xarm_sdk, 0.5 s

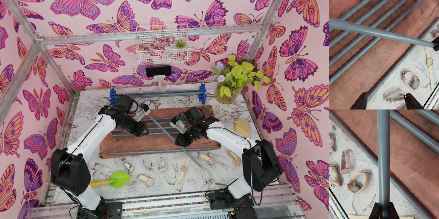R 267 -85 104, 5 55 -84, 61 -68 -41, 12. L 322 80 159, 7 -51 -86, -67 -66 34, 50. Camera -97 1 943, 56 -4 -83, -8 -100 -1
right.set_servo_cartesian([267.4, -85.3, 104.3, -154.0, -21.5, 31.4])
right.set_gripper_position(107)
left.set_servo_cartesian([321.6, 80.0, 158.9, 158.4, -23.1, -36.6])
left.set_gripper_position(449)

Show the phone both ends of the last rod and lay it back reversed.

right.set_servo_cartesian([268.1, -38.2, 149.1, -128.0, -16.9, -10.0])
right.set_gripper_position(0)
left.set_servo_cartesian([359.2, 4.8, 182.0, 137.9, -21.0, 10.4])
left.set_gripper_position(447)
